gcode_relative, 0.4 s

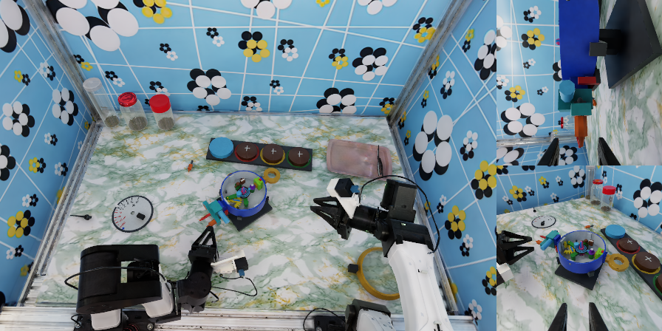R 250 -198 214, 44 83 -33, 88 -47 0, 19. L 220 74 88, 99 -12 -10, -10 -2 -99, 33. Camera -93 -31 884, 56 1 -83, 2 -100 1

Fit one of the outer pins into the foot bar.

T1 G91 G1 X0.0 Y0.0 Z0.0 A0.0 B0.0 C0.0 S18.0
T2 G91 G1 X4.9 Y31.1 Z68.7 A-8.8 B3.6 C0.5 S34.2
